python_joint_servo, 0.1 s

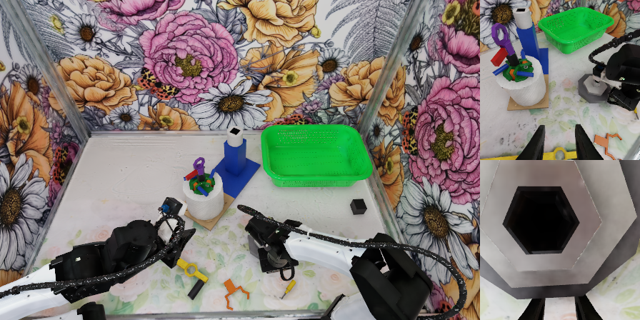R joints 43 82 40 -43 8 34, 182 -165 15, 17 -4 -98, 15 -99 7, 30. L joints -63 49 44 -27 -21 -13, 188 72 232, 68 -55 -49, -62 -78 2, 31. Camera -145 -50 876, 65 -1 -76, -2 -100 0
right.servo_j([0.757, 1.436, 0.703, -0.744, 0.142, 0.594])
right.gripper.move(0.030)
left.servo_j([-1.091, 0.858, 0.776, -0.465, -0.366, -0.227])
left.gripper.move(0.031)

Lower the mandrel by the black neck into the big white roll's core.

right.servo_j([0.747, 1.444, 0.738, -0.659, 0.162, 0.594])
